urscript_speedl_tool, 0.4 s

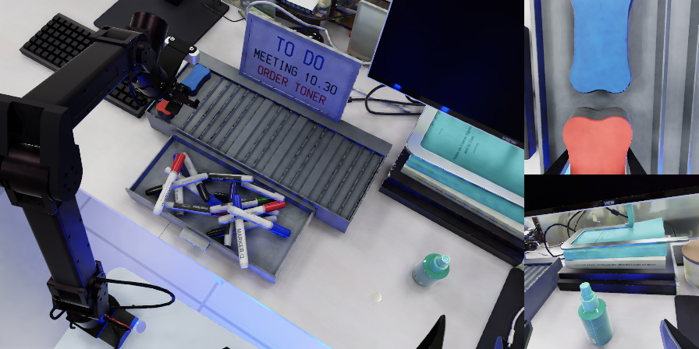R 305 702 79, 30 7 95, 94 17 -31, 88. L -186 784 548, 16 95 26, 86 0 -51, 31. Camera 867, 0 90 43, 100 0 0

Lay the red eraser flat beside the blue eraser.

speedl(in_tool([0.000, 0.000, 0.000, 0.00, 0.00, 0.00]), a=5) # right
rq_move(0) # right
speedl(in_tool([-0.008, 0.000, 0.025, 0.00, 0.00, 0.00]), a=5) # left
rq_move(198) # left
